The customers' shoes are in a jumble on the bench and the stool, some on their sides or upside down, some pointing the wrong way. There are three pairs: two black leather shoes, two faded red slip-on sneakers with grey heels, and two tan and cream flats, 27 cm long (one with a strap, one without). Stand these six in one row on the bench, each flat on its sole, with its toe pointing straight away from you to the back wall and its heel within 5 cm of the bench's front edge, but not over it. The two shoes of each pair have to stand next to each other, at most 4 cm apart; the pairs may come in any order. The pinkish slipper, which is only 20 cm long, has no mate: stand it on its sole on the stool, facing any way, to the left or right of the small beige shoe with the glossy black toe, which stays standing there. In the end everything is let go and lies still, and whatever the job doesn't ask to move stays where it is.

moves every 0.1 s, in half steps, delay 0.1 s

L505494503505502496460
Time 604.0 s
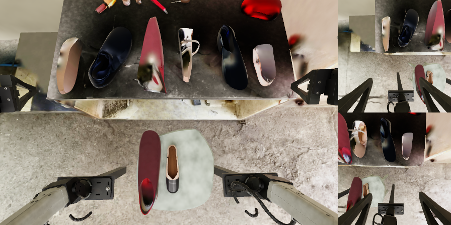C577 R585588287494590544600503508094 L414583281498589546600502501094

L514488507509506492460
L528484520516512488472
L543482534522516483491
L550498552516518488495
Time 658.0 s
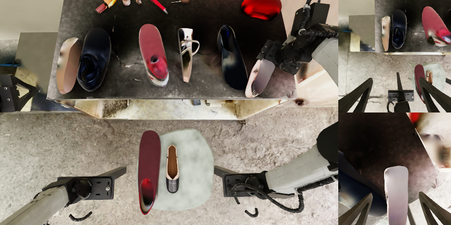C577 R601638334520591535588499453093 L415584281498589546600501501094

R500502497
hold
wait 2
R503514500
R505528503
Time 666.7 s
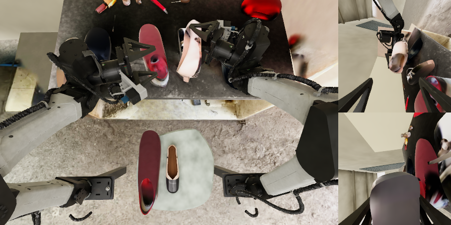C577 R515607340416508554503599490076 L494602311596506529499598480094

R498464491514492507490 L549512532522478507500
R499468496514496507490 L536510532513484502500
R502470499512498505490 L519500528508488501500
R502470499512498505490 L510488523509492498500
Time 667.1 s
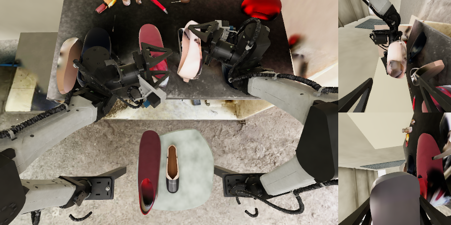C577 R514606338414507551502600491076 L502605313593508536496599489094

R502474499511498504490 L507482515510496496500
R500478500508498503490 L506482510509498498500
R500484500507500502490 L506484510509498498500
R500488500 L505486509507498496500
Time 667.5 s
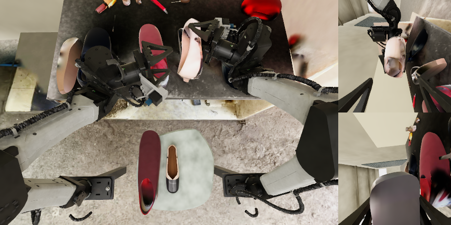C577 R514604338413503550500600494076 L502605314592507538496599490094

R500492500 L505490506506498498500
R501496502 L505496503
L504496502
hold
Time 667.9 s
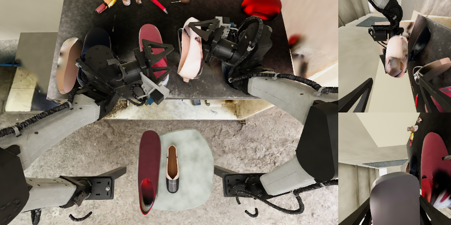C577 R514603338413502550500600496076 L503603315592506539497600492094

hold
hold
hold
L513502502500502503500
L526502506
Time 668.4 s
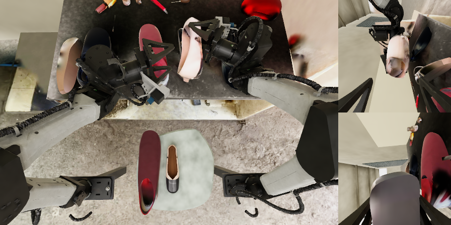C577 R514603338413502550500600496076 L503603315592505539497600493094

L547504512498502507500
L554512514494502511500
L550520512492500512500
L539526511489498512500
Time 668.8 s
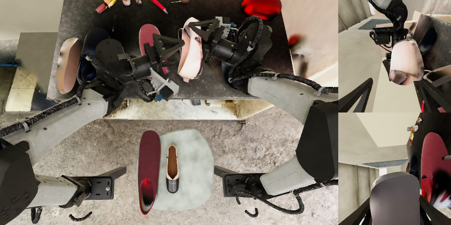C577 R514603338413502550500600496076 L511600317593504537497600497094

L530528511491498511500
L523526509491498508500
L518524508492498507500
L512522505492498507500
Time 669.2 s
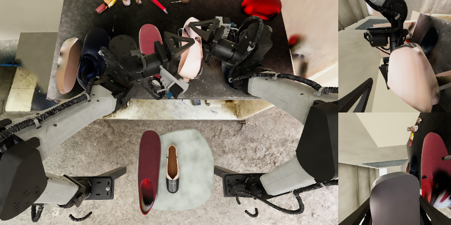C577 R514603338413502550500600496076 L516601319593507537494600496094

L512520505492498507500
L514520504491498505500
L515522505493500504500
L515522503493500504500
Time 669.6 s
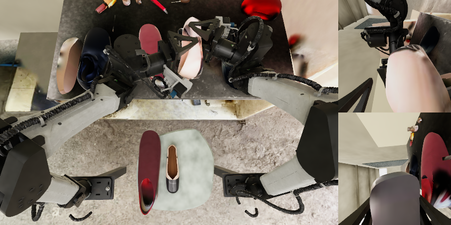C577 R514602338413502550500600496076 L519601319592507538494600496094

L510520502493500504500
L503514500493500504500
L500510500493500504500
L500512500493500504500
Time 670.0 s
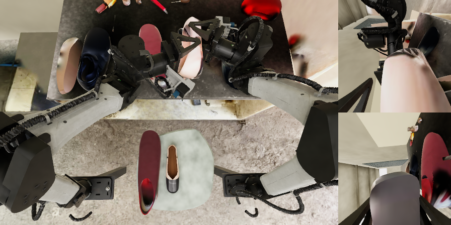C577 R514602338413502550500600496076 L520602320592508538493600495094

L500514500493500504460
L500516500493500504460
L500506500496500501461
R500508500 L499500498498500501472
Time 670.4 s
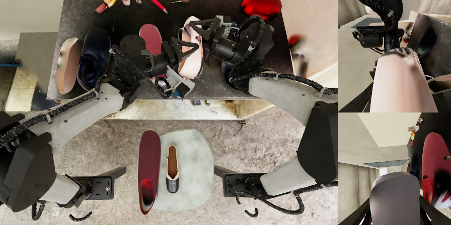C577 R514602338413501550500600496076 L520604320592510537492599493065

R500506500 L499500498498500501472
R500506500 L499500498498500501472
R500506500
R500506500
R500506500
R500506500
R500506500
R500506500
R500506500
R500506500
R500504500
R500504500
R500504500
R500504500
R500504500
R500504500
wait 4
